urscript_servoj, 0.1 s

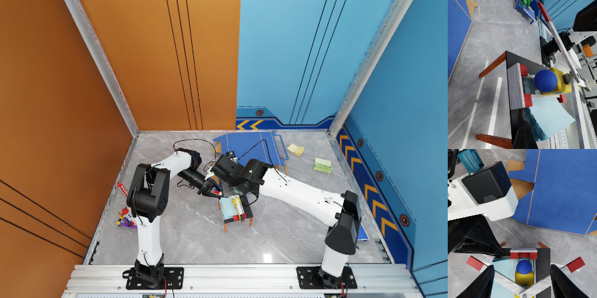R joints 58 104 101 -64 20 41, 270 22 194, 48 11 -87, 23 -97 0, 64. L joints -17 117 83 -76 63 62, 268 69 117, -41 -81 -42, -72 0 70, 0. Camera -135 49 875, 65 1 -76, 0 -100 -1
servoj([1.0177, 1.8109, 1.7609, -1.1209, 0.3564, 0.7170]) # right
rq_move(81) # right
servoj([-0.2936, 2.0373, 1.4402, -1.3229, 1.1063, 1.0808]) # left
rq_move(255) # left

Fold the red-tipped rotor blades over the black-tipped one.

servoj([0.9938, 1.8281, 1.7501, -1.0865, 0.3489, 0.6934]) # right
rq_move(80) # right
servoj([-0.2930, 2.0433, 1.4408, -1.3074, 1.0902, 1.0871]) # left
